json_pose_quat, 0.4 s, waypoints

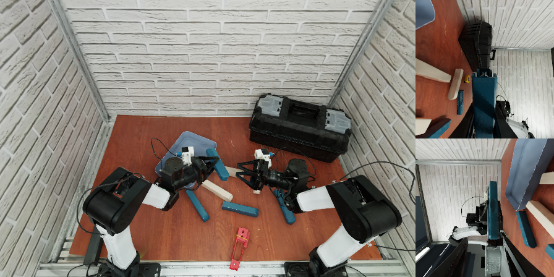R 294 -67 187, 28 96 -1, 0 0 -100, 57. L 346 20 166, 54 -84 -8, 6 -5 100, 25. Camera -137 61 877, 64 -2 -77, -1 -100 1
{"right": {"position": [0.294, -0.067, 0.187], "rotation": [0.698, -0.702, 0.103, -0.101], "gripper": 0.057}, "left": {"position": [0.346, 0.020, 0.166], "rotation": [0.654, 0.701, 0.215, 0.187], "gripper": 0.025}}

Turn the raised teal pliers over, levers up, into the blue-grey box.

{"right": {"rotation": [0.701, -0.697, 0.103, -0.107], "gripper": 0.056}, "left": {"position": [0.346, 0.011, 0.186], "rotation": [0.677, 0.682, 0.199, 0.190], "gripper": 0.000}}
